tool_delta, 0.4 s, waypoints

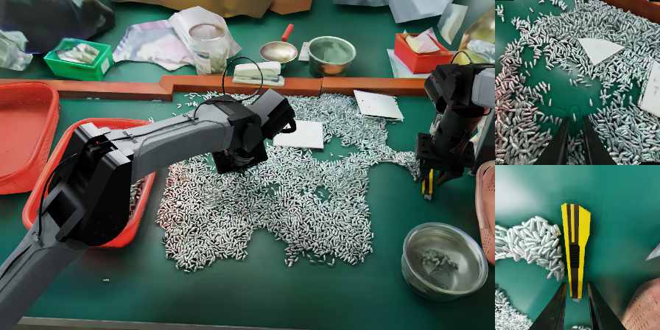R 364 667 535, 0 100 -1, 96 -1 -27, 30. L -37 664 593, -16 82 55, 94 -4 33, 20. Camera 687, -1 76 65, 100 1 0

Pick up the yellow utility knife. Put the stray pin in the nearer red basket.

R499500505500499500499 L493498509501499501499
